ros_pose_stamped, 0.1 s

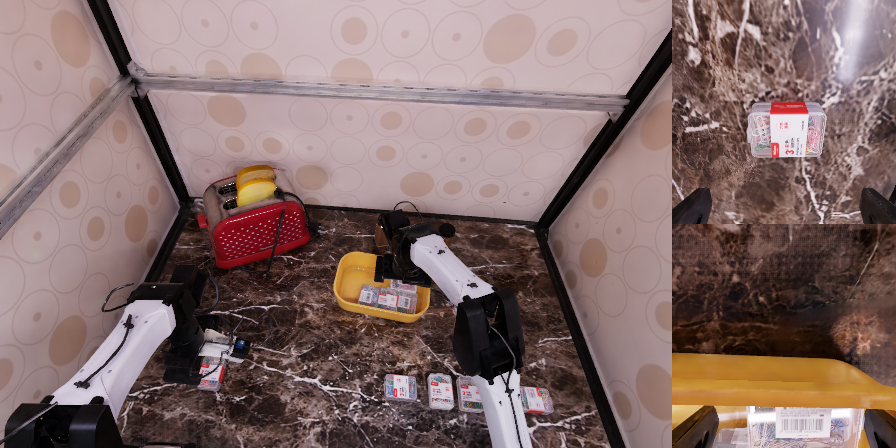R 480 -121 37, 22 -8 -97, -7 -100 6, 90. L 207 320 93, -3 1 -100, -100 0 3, 94. Camera -44 24 859, 65 4 -76, 8 -100 2
right_pose: {position: {x: 0.4800, y: -0.1205, z: 0.0367}, orientation: {x: 0.993, y: -0.031, z: 0.111, w: 0.036}}
right_gripper: {position: 0.0903}
left_pose: {position: {x: 0.2073, y: 0.3198, z: 0.0926}, orientation: {x: 0.708, y: -0.707, z: -0.014, w: 0.007}}
left_gripper: {position: 0.0937}

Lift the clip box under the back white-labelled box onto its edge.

right_pose: {position: {x: 0.4763, y: -0.1160, z: 0.0243}, orientation: {x: 0.994, y: -0.038, z: 0.102, w: 0.005}}
right_gripper: {position: 0.0893}
left_pose: {position: {x: 0.2070, y: 0.3199, z: 0.0927}, orientation: {x: 0.707, y: -0.707, z: -0.014, w: 0.007}}
left_gripper: {position: 0.0940}
